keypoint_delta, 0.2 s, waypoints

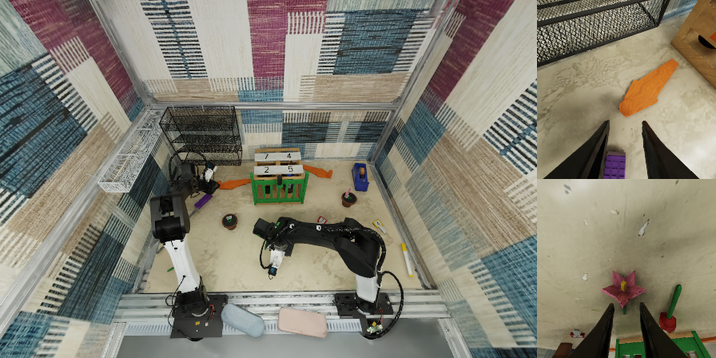R 34 867 329, 5 98 18, -94 -1 34, 33. L -301 835 658, 37 71 61, 87 -2 -50, 41. Camera 897, -2 77 64, 100 2 0

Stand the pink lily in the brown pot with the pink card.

R502510503508499497500501500 L500499500504500497496501502
